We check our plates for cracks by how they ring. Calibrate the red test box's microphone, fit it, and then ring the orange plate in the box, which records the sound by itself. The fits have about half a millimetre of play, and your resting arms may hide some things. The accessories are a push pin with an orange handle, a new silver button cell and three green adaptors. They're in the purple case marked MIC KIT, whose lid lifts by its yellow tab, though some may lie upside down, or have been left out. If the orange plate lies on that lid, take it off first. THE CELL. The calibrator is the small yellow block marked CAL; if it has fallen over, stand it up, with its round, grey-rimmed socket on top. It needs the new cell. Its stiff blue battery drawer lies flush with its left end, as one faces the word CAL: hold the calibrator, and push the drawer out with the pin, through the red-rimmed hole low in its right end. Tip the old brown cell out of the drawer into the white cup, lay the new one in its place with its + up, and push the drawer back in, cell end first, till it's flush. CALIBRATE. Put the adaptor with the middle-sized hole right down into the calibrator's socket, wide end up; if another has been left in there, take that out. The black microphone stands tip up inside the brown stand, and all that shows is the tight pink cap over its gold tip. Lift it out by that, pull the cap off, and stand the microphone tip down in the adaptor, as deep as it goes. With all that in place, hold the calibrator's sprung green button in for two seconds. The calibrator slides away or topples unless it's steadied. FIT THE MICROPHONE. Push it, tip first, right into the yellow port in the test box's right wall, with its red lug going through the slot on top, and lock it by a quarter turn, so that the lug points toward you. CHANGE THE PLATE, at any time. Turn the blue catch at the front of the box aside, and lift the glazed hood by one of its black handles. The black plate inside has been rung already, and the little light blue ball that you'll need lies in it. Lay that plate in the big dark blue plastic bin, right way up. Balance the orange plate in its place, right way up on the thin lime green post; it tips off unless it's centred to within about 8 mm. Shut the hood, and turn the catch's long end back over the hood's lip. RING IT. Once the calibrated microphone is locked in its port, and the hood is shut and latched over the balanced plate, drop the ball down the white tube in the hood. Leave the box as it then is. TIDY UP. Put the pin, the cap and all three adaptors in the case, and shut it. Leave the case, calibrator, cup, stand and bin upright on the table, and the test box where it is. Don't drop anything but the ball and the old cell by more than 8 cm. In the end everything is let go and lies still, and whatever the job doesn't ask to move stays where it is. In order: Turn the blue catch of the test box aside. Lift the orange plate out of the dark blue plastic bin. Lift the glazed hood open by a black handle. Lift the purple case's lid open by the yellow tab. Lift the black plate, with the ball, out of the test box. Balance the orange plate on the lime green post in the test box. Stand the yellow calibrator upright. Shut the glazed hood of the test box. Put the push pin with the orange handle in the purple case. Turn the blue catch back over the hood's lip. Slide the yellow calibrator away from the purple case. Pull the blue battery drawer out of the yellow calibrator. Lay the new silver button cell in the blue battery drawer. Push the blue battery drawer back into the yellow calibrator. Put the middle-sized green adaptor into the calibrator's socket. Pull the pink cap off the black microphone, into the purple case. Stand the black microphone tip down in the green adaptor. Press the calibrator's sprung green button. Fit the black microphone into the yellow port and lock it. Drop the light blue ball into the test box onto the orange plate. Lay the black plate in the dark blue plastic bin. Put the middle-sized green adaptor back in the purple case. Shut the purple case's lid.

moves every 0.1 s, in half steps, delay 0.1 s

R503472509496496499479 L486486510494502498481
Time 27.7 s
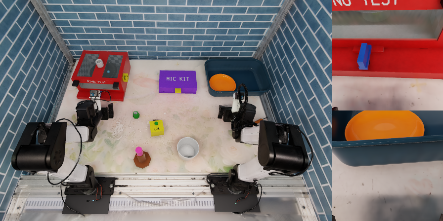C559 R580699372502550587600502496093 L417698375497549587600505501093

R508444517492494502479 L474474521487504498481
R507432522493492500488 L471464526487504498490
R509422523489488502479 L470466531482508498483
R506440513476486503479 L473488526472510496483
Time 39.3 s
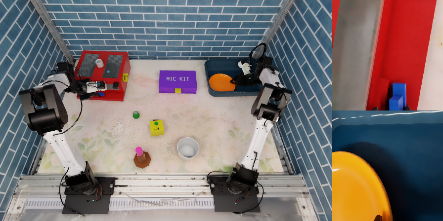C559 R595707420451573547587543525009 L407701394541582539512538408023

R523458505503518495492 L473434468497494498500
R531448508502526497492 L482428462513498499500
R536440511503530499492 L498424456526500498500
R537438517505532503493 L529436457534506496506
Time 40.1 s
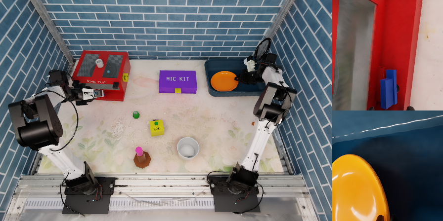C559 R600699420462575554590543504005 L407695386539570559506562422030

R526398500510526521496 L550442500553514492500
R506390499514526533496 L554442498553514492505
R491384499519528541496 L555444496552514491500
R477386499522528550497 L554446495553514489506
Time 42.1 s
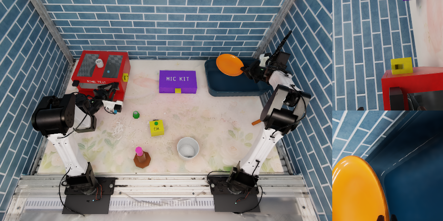C559 R599678418458553574562576481005 L433683393555502584491600504048

R503506499 L511518527480498487500
R503506499 L512518525480500487500
R503506499 L509516523480500487500
R502506501 L506520516478500486500
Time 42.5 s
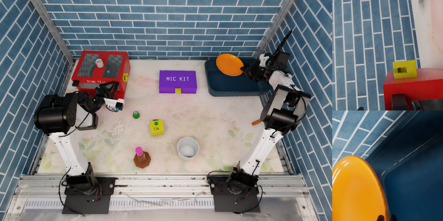C559 R599678418458553574562576481005 L434683395555501584491599505048

R500506500 L505524511477500487500
R502506501 L506524509477500487500
R502506501 L506522509477500487500
R502506501 L506522509478500486500
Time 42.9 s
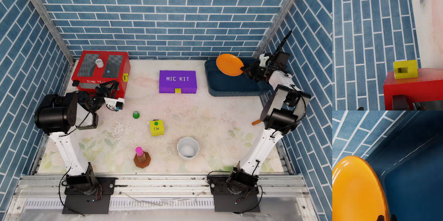C559 R599678418458553574562576481005 L434683396555502584492600504048

R502506501 L504520508482500488500
R503506499 L502518504484500492500
R502504501 L502516501487500494500
R502504501 L500510500492500497500
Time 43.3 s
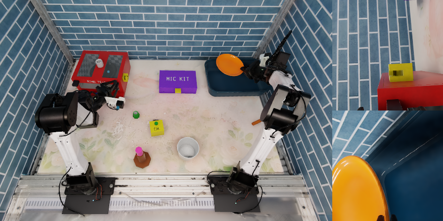C559 R599678418458553574562576481005 L434685397555505584496600496048

R500504500
R502504501
R502504501 L500494500
R502504501 L500494500
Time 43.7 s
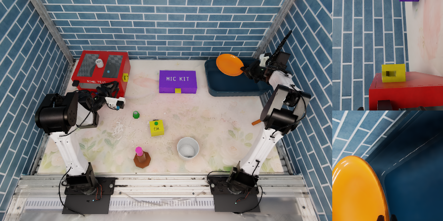C559 R599678418458553574562576481005 L434686397555507584497600494048

R500504500 L500494500
L500494500
R500504500 L500494500
R501504498 L500494500
L500494500
L500494500
R476504482498496499497 L500494500503500502468
R453502462498494496497 L500496500503500502468
R434502444498492496497 L500496500503500502482
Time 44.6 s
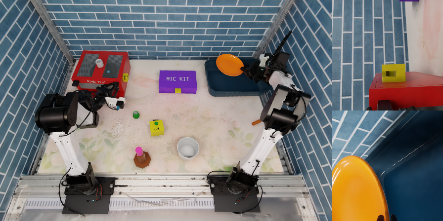C559 R598679417458554573562576480005 L434686397555506584497600494025

R421484434502490494497
R425462439508490491497
R435458443511492491497
R439466443508492491497
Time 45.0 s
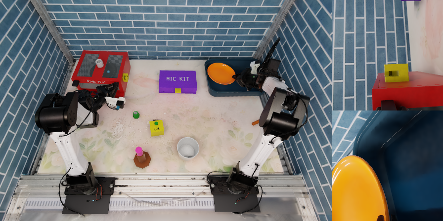C559 R586682407455557569564574480005 L434686397555506584496600496016

R437478439504494493497
R438486438503494495497
R435490435503492495497
R436492437503494495497
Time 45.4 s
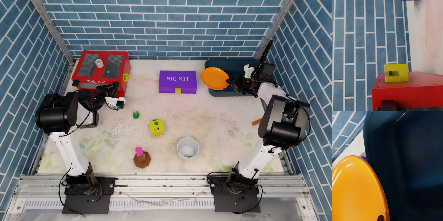C559 R576681398454558567567572484005 L434686397555506584496600496016

R439494440503494495497
R439502440503494495497 L501492498
R440510441503494495497 L501482498497500498500
R442516443502494497497 L501474498
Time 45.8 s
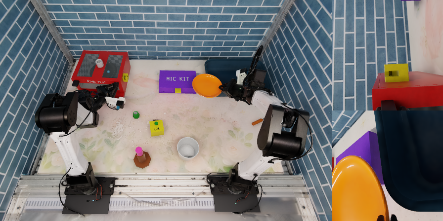C559 R564682387451559564571570489005 L434685397555506584496600495016

R443522445502494497497 L500468500497498498500
R443524448502496497497 L500462500498498496500
R445526449503496495497 L499456502499498494500
R445530452503496495497 L501442503499500494500
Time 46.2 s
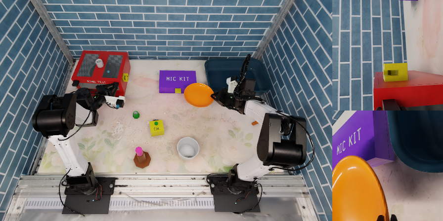C559 R555688379449561561573568492005 L434685397553511584497599489016

R449532454505496496497 L499426504500500493500
R450532455505496496497 L501414506500500493500
R463546466504498498497 L501398513501500491500
R477556477504500498497 L502382518502500489500
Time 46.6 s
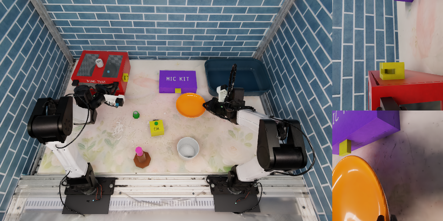C559 R544696369447564556575565497005 L434683396552520583498598478016

R487568487503504499497 L505372522500500488500
R493558493 L505380522507500490500
R498542496 L505366529505498489500
R502520504506504502497 L504350538503496488500
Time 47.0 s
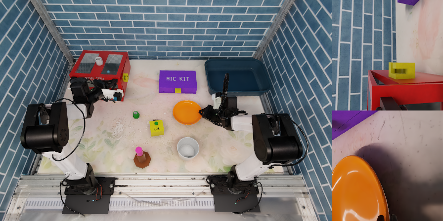C559 R543705367448565556576565496005 L434678396552527581500595468017

R504510505506504502497 L505358537509496489500
R504512498 L505368537518496490500
R503512492 L506362542517494489505
R501512491 L503346550509494489505
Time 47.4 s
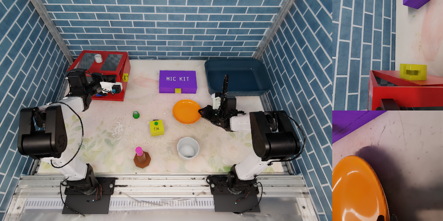C559 R543705369448562559576565499005 L434672398552534578504591458019

R502514489 L502350547514494490500
R503514488 L502360540523496494500
R503512488 L502374547514494493500
R502508494 L501374560504492491500
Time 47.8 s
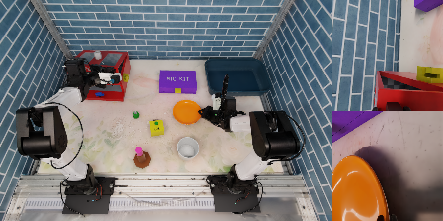C559 R543706369448562559576565498005 L435663401552538577507587452022

R501506496 L501356578500490488507
R501504496 L503360583498488489507
R501504496 L501400560499490490500
R502504497 L502416559498490492500
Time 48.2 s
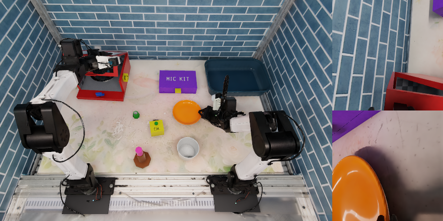C559 R543707368448562559575566497005 L435647411551542575512583446029

R502504497 L500430558496490492500
R501504498 L501422563498490492500
R499504497 L501434553504492493500
R499504497 L499448545506492494507
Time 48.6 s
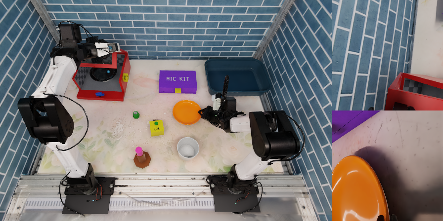C559 R543707368448562559575566497005 L436641416550547573515578440029

R502504497 L499452542506492494507
R502504497 L499450545506492494500
R501504498 L501450546508494496500
R499504497 L500452543511494495500
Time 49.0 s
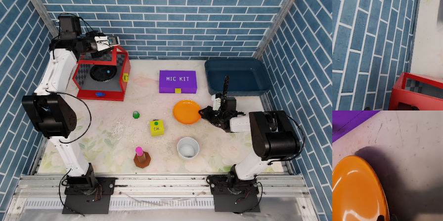C559 R543707368448562559575566497005 L436639419549550571517574436037

R501504498 L500454540512494496500
R501504498 L500456540512494496500
R501504498 L501454542514494497500
R499504497 L501456539515494495500
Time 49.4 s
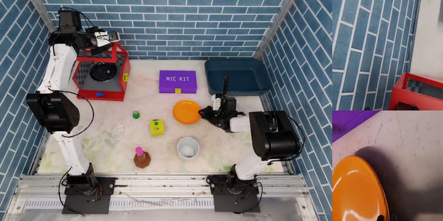C559 R543707368448562559575566497005 L436637421548552570518573434037

R499502497 L500460533517496497500
L499462531517496497500
R501504498 L499462531518498498500
L499462531519498496500
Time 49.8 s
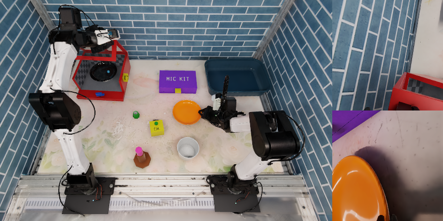C559 R543707368448562559575566497005 L436637422548553570519571433037

L499462531519498496500
R499502497 L500464529518498498500
L501466527520498499500
L500468522517498499500
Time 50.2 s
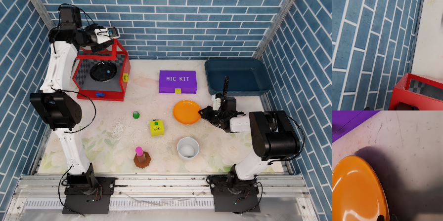C559 R543707368448562559575566497005 L436635423548552571521572434037

L499474516514500500500
L500480512512500500500
L499482509510500499500
L499486504507500500500
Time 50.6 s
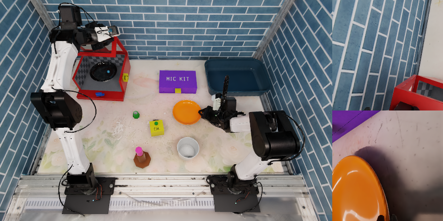C559 R543707368448562559575566497005 L436633425547548574521575437037

L499490502
L498494499
L498496496
L498498496
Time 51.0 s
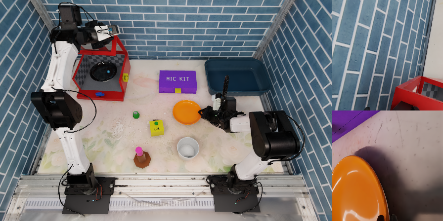C559 R543707368448562559575566497005 L436632426547547575521576439037

L499498494
L501500496
L502500494
L502500494
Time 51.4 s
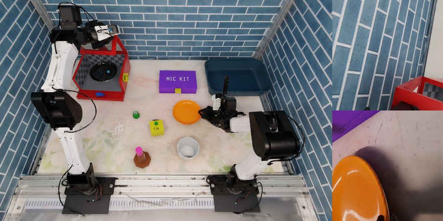C559 R543707368448562559575566497005 L436632426547546575521577440037

L500500493
L500502493
L500502493
L500502493
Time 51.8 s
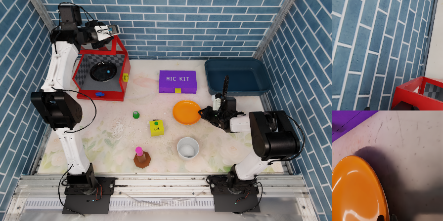C559 R543707368448562559575566497005 L436632426547546575521577440037

R500502500500500500514 L500502493497500501518
R500502500500500500513 L500502493497500501518
R501498503502500501510 L501508491494500501510
R500494507 L499522490488500500500
